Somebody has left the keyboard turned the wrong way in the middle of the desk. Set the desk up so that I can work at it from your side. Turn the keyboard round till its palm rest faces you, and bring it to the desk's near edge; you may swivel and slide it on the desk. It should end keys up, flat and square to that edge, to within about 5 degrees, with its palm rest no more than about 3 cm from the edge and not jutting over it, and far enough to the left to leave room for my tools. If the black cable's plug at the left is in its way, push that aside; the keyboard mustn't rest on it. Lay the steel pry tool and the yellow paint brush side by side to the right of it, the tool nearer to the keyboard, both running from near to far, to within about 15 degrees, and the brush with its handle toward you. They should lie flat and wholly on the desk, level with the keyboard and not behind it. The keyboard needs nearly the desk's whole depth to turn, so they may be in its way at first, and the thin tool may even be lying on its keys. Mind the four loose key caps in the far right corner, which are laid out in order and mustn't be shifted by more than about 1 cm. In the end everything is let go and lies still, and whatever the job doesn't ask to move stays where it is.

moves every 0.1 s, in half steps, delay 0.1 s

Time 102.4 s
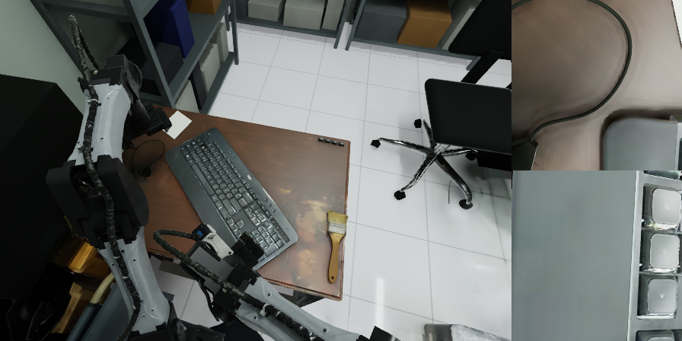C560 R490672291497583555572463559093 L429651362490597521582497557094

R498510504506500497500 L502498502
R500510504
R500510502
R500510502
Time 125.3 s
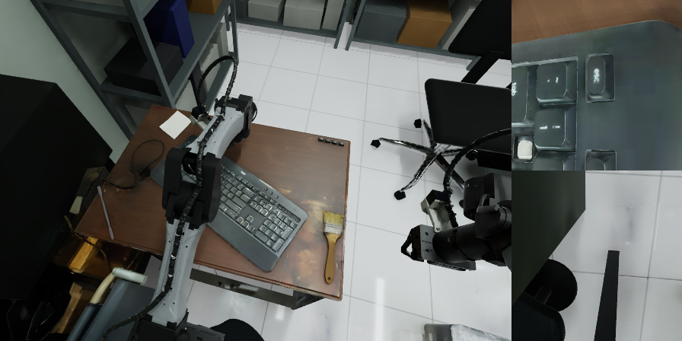C560 R590648285492599511598510482049 L460672365433573512555538574093

L460482460481496506500
L455484453479494506500
L447484446479490504500
L437484435478486502500
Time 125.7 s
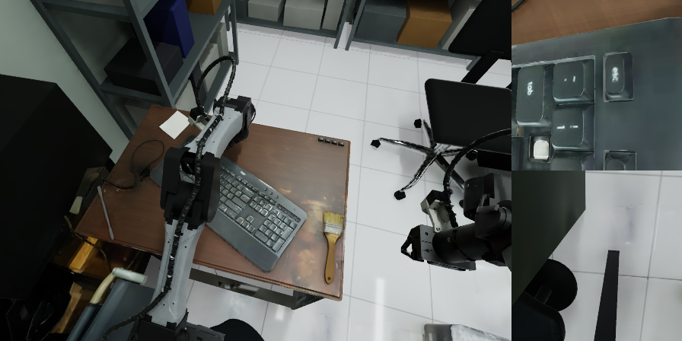C560 R590648285492599511598510482049 L459672363432573510554540574093

L431484426476482499500
L432486424476482499500
L436486425478482500500
L440486423480482500500
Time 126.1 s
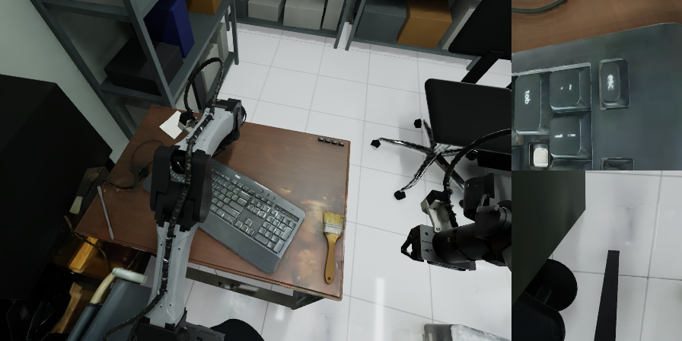C560 R590648285492599511598510482049 L453671357432574503549542576093

L444486424480484498500
L448486424480484498500
L450486424480484498500
L454486425482484496500
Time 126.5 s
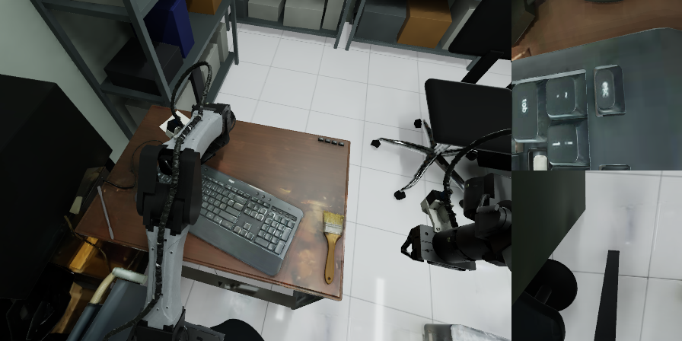C560 R590648285492599511598510482049 L446671349433574495543544579093

L454486423482484496500
L454486421482484496500
L458486421484484496500
L460488421484486498500
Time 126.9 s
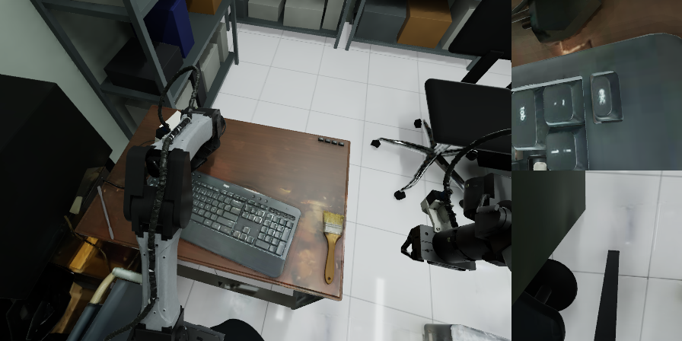C560 R590648285492599511598510482049 L442671343434575490539545580093

L462488422486486499500
L464488422486486497500
L466488422486486497500
L468488424484486496500
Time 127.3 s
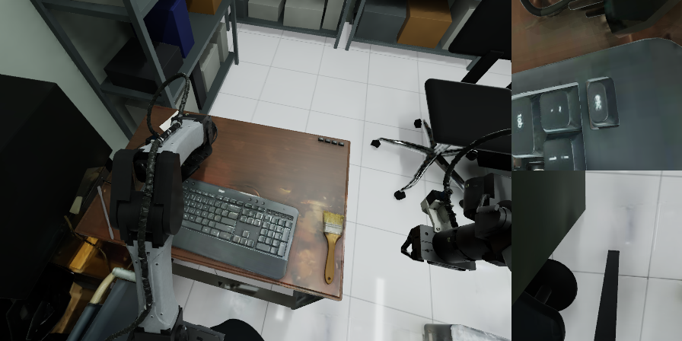C560 R590648285492599511598510482049 L437671335435575485533545583093

L473486435484490498500
L482488458490494497500
L489488475496496498500
L492488485498496496500
